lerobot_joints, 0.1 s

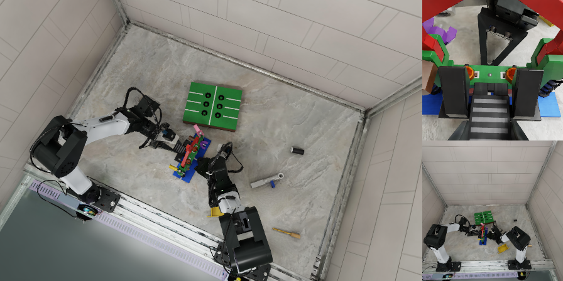R joints 39 105 34 29 -18 60, 282 -15 17, 37 67 -64, 7 67 74, 0. L joints -14 106 53 -20 57 68, 286 84 67, -6 -85 -53, -100 6 3, 36. Camera 128 -128 1012, 24 10 -97, 40 -92 0
{"right_j1.pos": 38.7, "right_j2.pos": 105.1, "right_j3.pos": 34.2, "right_j4.pos": 29.4, "right_j5.pos": -17.6, "right_j6.pos": 60.3, "right_grip.pos": 0, "left_j1.pos": -13.8, "left_j2.pos": 105.5, "left_j3.pos": 52.8, "left_j4.pos": -20.0, "left_j5.pos": 56.7, "left_j6.pos": 67.9, "left_grip.pos": 37}

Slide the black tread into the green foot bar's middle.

{"right_j1.pos": 38.7, "right_j2.pos": 105.4, "right_j3.pos": 33.6, "right_j4.pos": 28.3, "right_j5.pos": -17.6, "right_j6.pos": 60.3, "right_grip.pos": 0, "left_j1.pos": -13.9, "left_j2.pos": 105.7, "left_j3.pos": 52.7, "left_j4.pos": -19.2, "left_j5.pos": 56.6, "left_j6.pos": 67.8, "left_grip.pos": 0}
